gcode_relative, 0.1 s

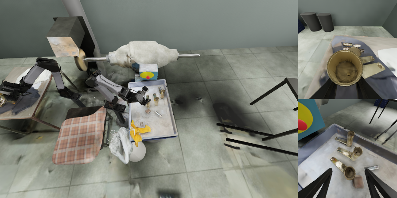R 96 -551 163, 64 -52 -56, -59 -80 7, 80. L -243 545 206, -33 84 -43, 93 37 3, 39. Camera -431 -720 1027, 51 14 -85, 27 -96 0

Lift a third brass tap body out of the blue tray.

T1 G91 G1 X-0.9 Y-2.4 Z-0.4 A0.1 B0.1 C-0.4 S80.3
T2 G91 G1 X0.0 Y0.0 Z0.0 A-0.1 B-0.2 C0.1 S0.0
